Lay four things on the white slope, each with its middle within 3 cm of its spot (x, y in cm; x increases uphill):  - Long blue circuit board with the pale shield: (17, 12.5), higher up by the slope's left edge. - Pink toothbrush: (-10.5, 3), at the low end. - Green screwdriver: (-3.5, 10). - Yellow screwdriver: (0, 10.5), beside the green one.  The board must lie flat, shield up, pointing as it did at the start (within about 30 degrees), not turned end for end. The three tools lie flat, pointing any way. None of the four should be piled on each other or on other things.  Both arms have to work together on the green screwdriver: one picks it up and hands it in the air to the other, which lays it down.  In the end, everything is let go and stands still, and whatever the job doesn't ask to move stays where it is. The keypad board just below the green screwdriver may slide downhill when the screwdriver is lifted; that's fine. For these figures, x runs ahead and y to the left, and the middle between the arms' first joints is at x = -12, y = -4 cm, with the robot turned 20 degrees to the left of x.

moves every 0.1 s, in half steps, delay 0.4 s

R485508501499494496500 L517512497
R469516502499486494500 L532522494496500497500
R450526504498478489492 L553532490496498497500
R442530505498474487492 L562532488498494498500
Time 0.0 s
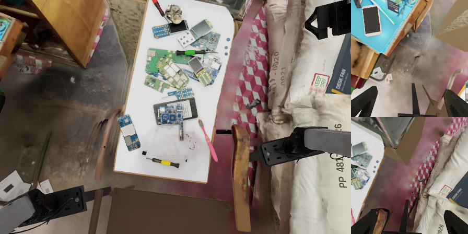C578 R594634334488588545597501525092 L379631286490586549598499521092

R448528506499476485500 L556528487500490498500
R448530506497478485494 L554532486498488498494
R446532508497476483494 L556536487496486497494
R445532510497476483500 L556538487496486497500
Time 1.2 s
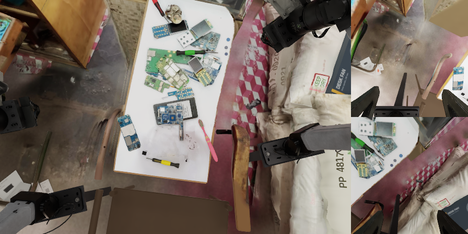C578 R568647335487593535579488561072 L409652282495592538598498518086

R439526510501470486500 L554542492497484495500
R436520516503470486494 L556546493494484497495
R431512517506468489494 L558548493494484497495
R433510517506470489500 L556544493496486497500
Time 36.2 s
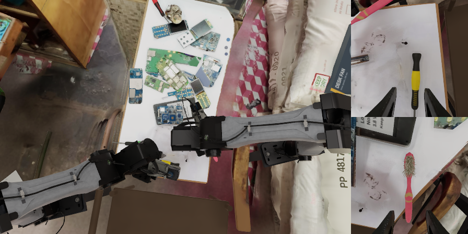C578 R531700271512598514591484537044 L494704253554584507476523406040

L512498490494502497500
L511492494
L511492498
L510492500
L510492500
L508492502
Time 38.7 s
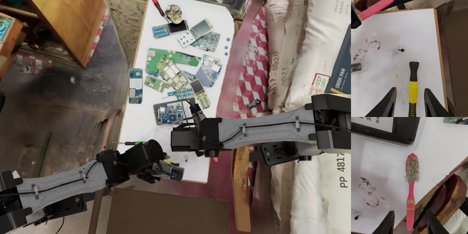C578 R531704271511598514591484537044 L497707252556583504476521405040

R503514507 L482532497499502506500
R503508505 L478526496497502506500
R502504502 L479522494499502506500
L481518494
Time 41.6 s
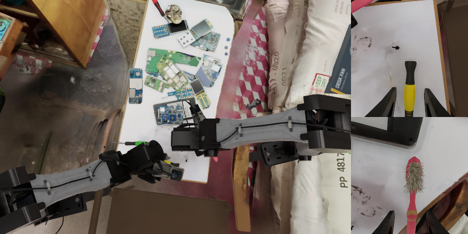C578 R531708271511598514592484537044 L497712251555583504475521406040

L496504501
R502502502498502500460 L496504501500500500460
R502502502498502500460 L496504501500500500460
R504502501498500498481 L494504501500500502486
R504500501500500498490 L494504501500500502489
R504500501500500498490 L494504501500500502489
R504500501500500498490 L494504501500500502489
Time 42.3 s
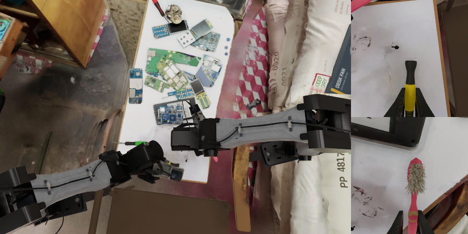C578 R531708271511599513592485536016 L497712251555583504475521406013

R506500501 L499482504503500496490
R504500501 L505460507504500489490
R498480502501500506490 L510432512510500482490
R491460502501500515490 L513404519514500472490
R484444497500498520490 L489414537509494477490
R477430493501496527490 L461438551502486488490
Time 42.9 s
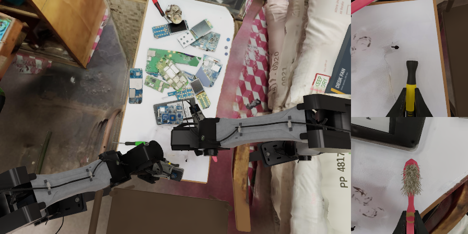C578 R531708271511599513592485536011 L497712251555583504475521406012

R477432491501494527490 L447464551498484500490
R484452478501484515490 L442474548496484501490
R488470467502476502490 L441472550496486499490
R489480461501470496490 L441472550498486498490
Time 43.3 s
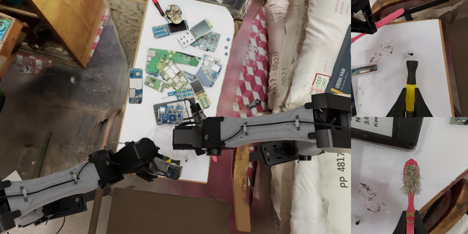C578 R530705271506599513593490536011 L497701255563577508479527406012

R484482456501466494490 L441476550498486498490
R481484453501464494490 L440482547496486499490
R482486456501466494490 L447486543496488501490
R481486451499462494490 L462502537500492498490
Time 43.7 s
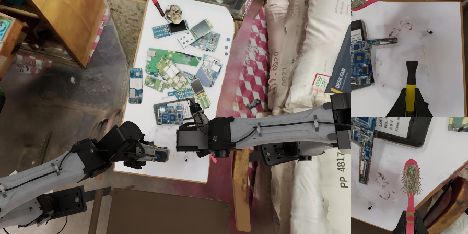C578 R529700269501599513591494541011 L486699264559580512489523403012

R480488447500458492490 L477516536503496496490
R479490441500454490490 L486536528
R479490439500452488490 L489556514
R474490444500450488490 L493540503
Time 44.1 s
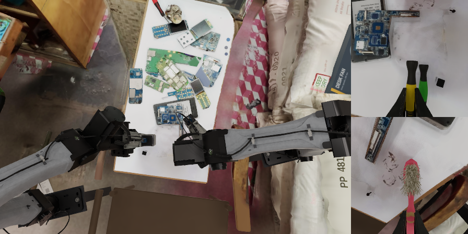C578 R529701263505599514582488556011 L476700273555582515499519402012

R470490447498450487490 L496518499
R466490455498450487490
R462490456498450487490
R440492462498454491490
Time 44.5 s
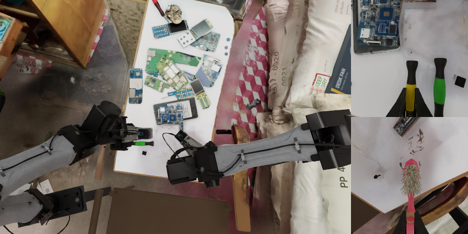C578 R528702255511598516566481572011 L474705277556581517501520402012

R419494468499456496490
R411496474498462500490
R409494486498464500490
R407492496500466500490
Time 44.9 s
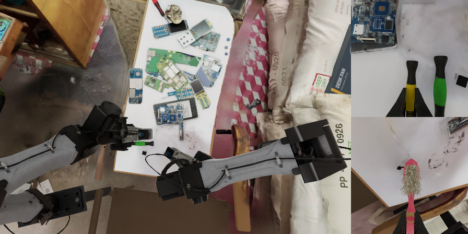C578 R524703249517597518546475585011 L474707277556581517500520402012

R406492502500468500490
R404494512500470500490
R403494516500470500490
R407494516500470500490
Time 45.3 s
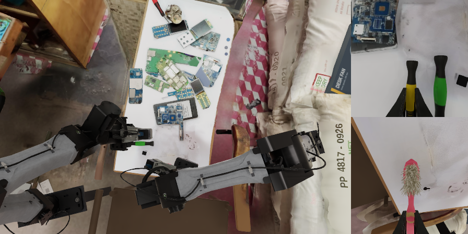C578 R511705245518596519529476593011 L474707277556581517500520402012

R437492510502478502490
R453504509501482504490
R463510511502484502490
R463514513502486502490
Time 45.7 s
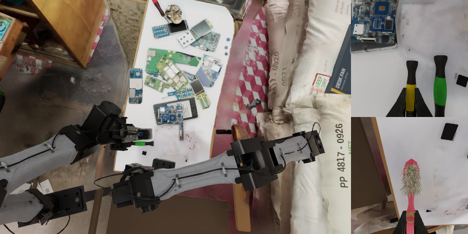C578 R496706246518596521516476596011 L474707277556581517500520402012

R471514513502490500490
R482510511502492500490
R486504507502494502490
R489502506501496504490
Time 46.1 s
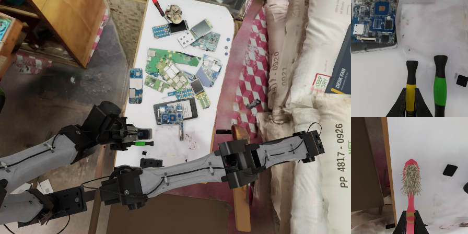C578 R488709247516596521508477597011 L474707277556581517500520402012

R491506506
R495510507
R498510508
R498510508
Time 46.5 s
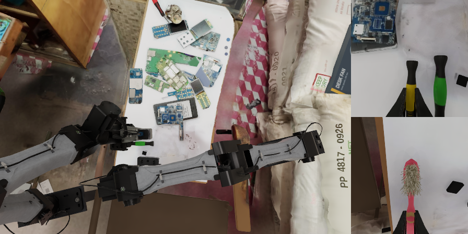C578 R487713249517596522504477597011 L474707277556581517500520402012

R498508508
R500508508
R500508508
R500508508
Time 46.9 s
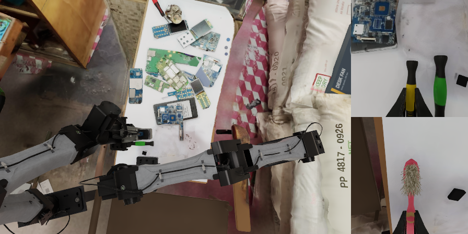C578 R486714249516596521504478597011 L474707277556581517500520402012

R500508508
R500508508
R500508508
R500508508
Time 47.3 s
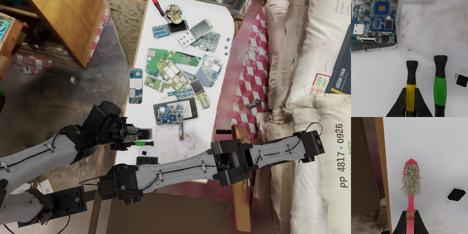C578 R486714249516596521504478597011 L474707277556581517500520402012

R500508508504500499534 L500500500500500500521
R500508508504500499534 L500500500500500500521
R501510506502500498523 L500500500500500500516
R502510502
R502510502
R502510502
R498490502501500504500 L503478505505500495500
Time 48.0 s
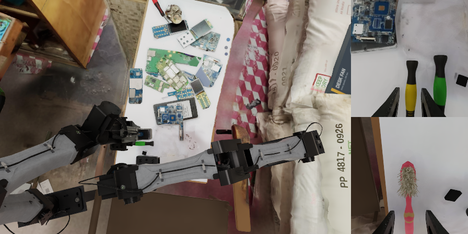C578 R485714250515596522504477597043 L474707277556581516500520402031

R492472500500500508500 L507456507510500490500
R488446500499500514500 L510428512518500483500
R482420498498500520500 L513404517525502478500
R498398498498500522500 L489402514522502482500
R515378497497500524500 L462410507517502485500
R539382498498500520500 L439428500510502492500
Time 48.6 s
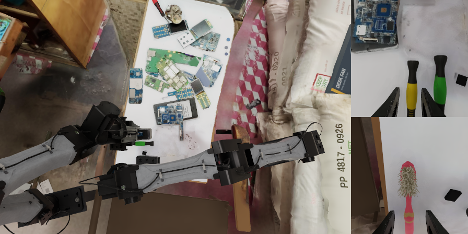C578 R485714250515596522504477597043 L474705278557580518501522402031

R552400496499500516500 L432442495507504493500
R556420495500500512500 L438454492505506495500
R554434494500500508500 L443460489505508495500
R549438491500502508500 L451462488505510495500
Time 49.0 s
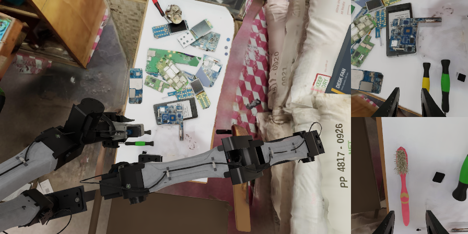C578 R488706250509597521505478598043 L470691281563573527505531405031

R541440488500500510500 L459464490507510495500
R531444486500500512500 L471464492507510495500
R521450486500500512500 L482466497509510496500
R517454487500502512500 L485464501509508496500
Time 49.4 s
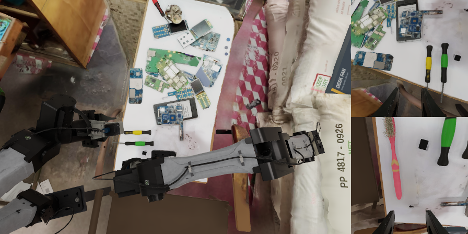C578 R498697252508597521505479598043 L457685280563572528507531405031

R514458489500502510500 L489462504509508496500
R514458489500502510500 L491460506509506494500
R513458488500502510500 L494458509511506494500
R514458489500500510500 L494458509511506494500
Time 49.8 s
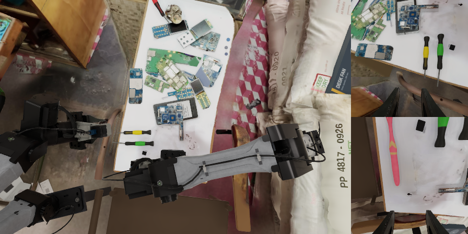C578 R503693252508597521505479598043 L451684279564573526505529405031

R514458489500500510500 L494458509511506494500
R512460490500500510500 L496458509511504494500
R506462489500500510500 L500462508511504496500
R502466488500500510500 L505464507509504496500
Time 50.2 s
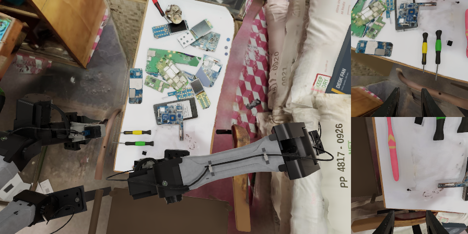C578 R506692252508597521506479598043 L447683278564573525505529404031

R502468488500500510500 L507466507509504496500
R502468490500502510500 L506468509509504496500
R500466490500502510500 L506468509509502496500
R498466489500502510500 L506468509509502496500
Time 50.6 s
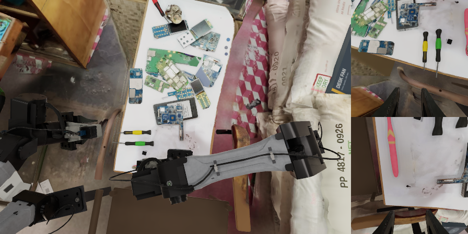C578 R507691252507598521506479598043 L446682278564572525504530405031

R498466489500500510500 L506468509507502495500
R498466489500500510500 L506468509507502495500
R498466489500500510500 L506468509507502495500
R498466489500500510500 L506470509507502495500
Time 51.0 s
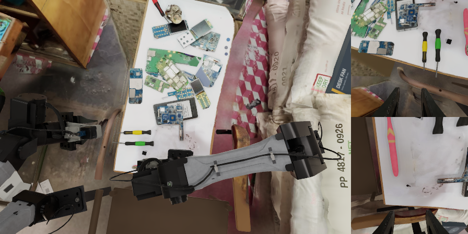C578 R508691252508597521506479597043 L446682278565572525503530405031

R498466489500500510500 L506470509507502495500
R498470491498500510500 L505476507507502497500
R496480497499502506500 L503480505507502497500
R498492500 L503480505507500497500
L503480505
L503482505
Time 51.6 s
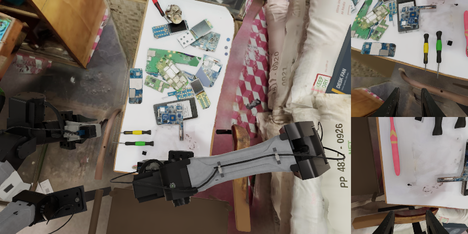C578 R508688251505598521506479598043 L446680278565571525503531405031

L503484505
L503484505
L503486505
R496498499 L503488505
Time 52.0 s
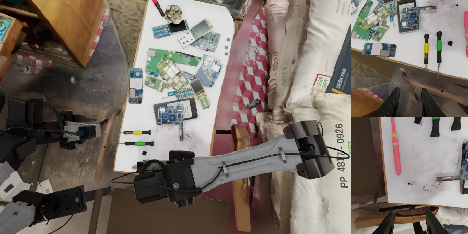C578 R507687250503598520507480598043 L446680278566571526503532405031

R496498499 L504490503
L504490503
L504490503
L504490503
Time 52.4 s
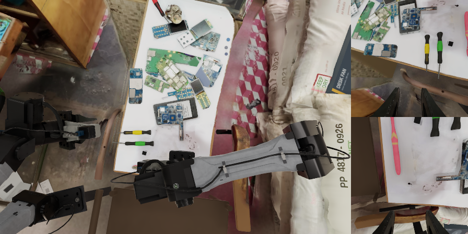C578 R507687250503598520507480598043 L446679279566571527503533406031

L504490503
L504492503
L502494502
hold
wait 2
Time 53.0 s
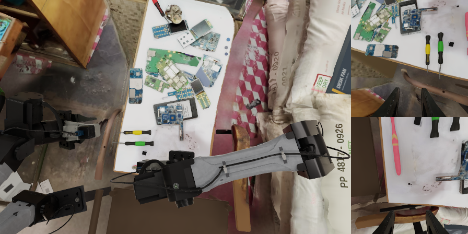C578 R507686250503598520507480598043 L446678279566570527503534406031

hold
hold
hold
hold
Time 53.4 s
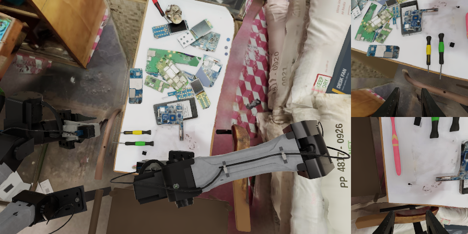C578 R507686250503598520507480598043 L446678279566570528503534406031

hold
hold
hold
hold
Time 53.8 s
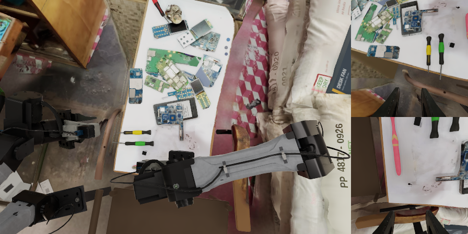C578 R507686250503598520507480598043 L447677279566570528503534406031

hold
hold
hold
hold
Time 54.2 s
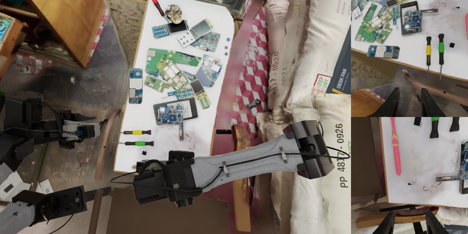C578 R507686250503598520507480598043 L447677279566570528503534406031

hold
hold
hold
hold
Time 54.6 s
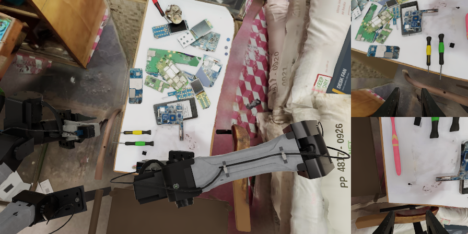C578 R507686250503598520507480598043 L447677279566570528504534406031

done
